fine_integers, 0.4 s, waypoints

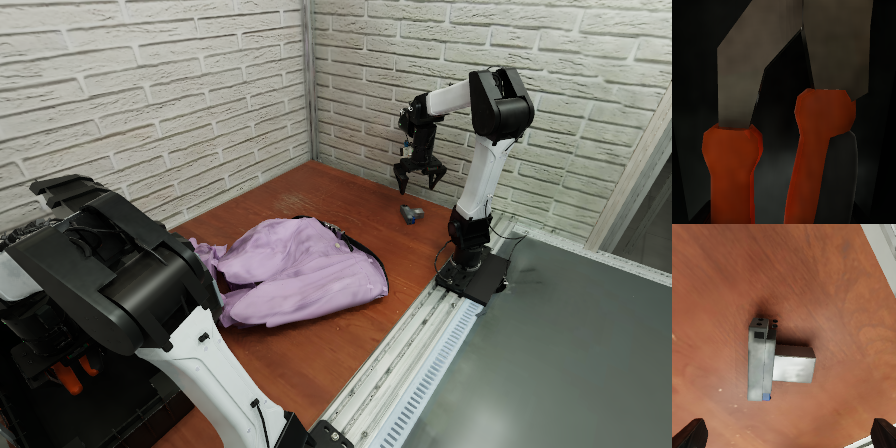R 219 -446 101, 1 -4 -100, -60 -80 3, 90. L 397 415 74, 19 -4 -98, 3 -100 4, 65. Camera -159 406 606, 51 -63 -58, -78 -63 0
21900,-44609,10113,29483,-9746,375,9023,39746,41459,7382,30862,554,2931,6524

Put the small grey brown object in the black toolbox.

21227,-43598,8900,29883,-9967,-199,9060,41280,41589,5990,30881,674,3780,2477
